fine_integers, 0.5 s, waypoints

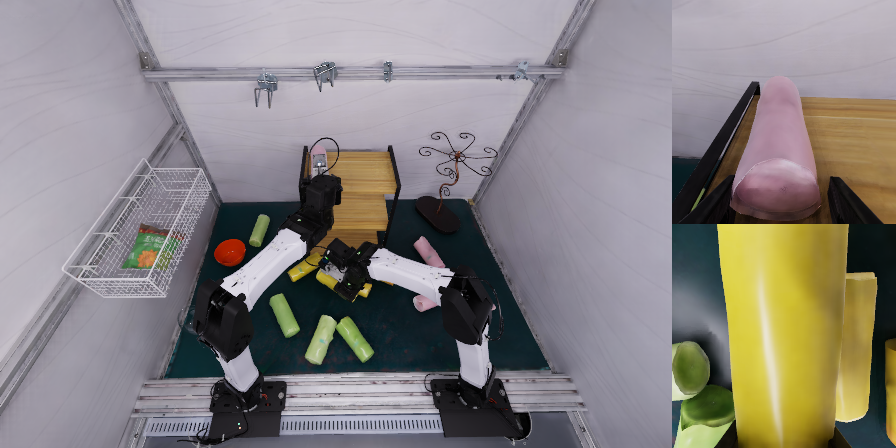R 274 26 92, 15 14 -98, 80 -60 4, 39. L 489 100 378, 99 4 -13, 4 -100 0, 59. Camera -133 60 892, 65 0 -76, -1 -100 -1
27391,2563,9214,-27414,-13814,-2979,3872,48865,9960,37781,-23413,-487,-20508,5909

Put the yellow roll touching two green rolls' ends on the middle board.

29698,659,14273,-24332,-17196,-5472,0,42071,9866,39025,-23542,-347,-20695,8766
